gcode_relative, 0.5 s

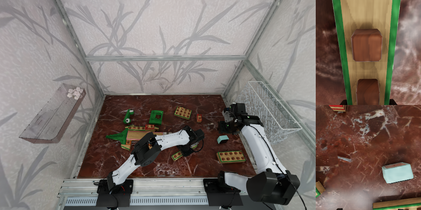R 267 -336 189, 36 -4 -93, -9 -100 0, 52. L 190 -105 29, 0 0 -100, -87 -49 0, 35. Camera -116 56 886, 64 0 -77, -1 -100 -1

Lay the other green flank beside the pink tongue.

T1 G91 G1 X0.0 Y0.0 Z0.0 A0.0 B0.0 C0.0 S51.7
T2 G91 G1 X0.0 Y0.0 Z5.8 A0.0 B0.0 C0.0 S0.0
